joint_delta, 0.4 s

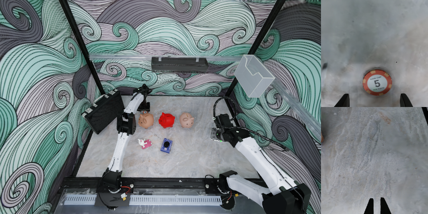R joints 16 59 52 -56 20 25, 245 -293 173, 51 -22 -84, -26 -96 9, 7. L joints -13 155 150 -76 -3 -13, 534 184 34, 16 1 -99, 0 -100 -1, 57. Camera -149 66 868, 66 -1 -75, 0 -100 2

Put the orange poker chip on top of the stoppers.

R500500500500500500499 L500495457560503499499
